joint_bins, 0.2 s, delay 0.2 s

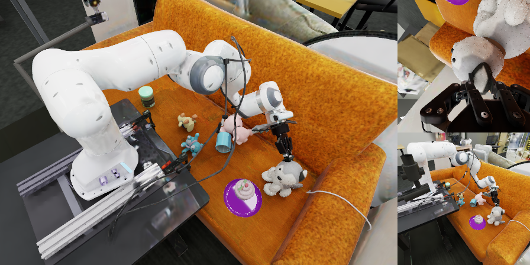R joints -2 92 -20 -52 -40 115 93, 588 -357 189, -33 -81 -48, 83 -1 -55, 30. Camera 1 -451 1056, 35 43 -83, 78 -63 0

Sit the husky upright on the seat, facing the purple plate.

128 128 128 129 128 128 128 0
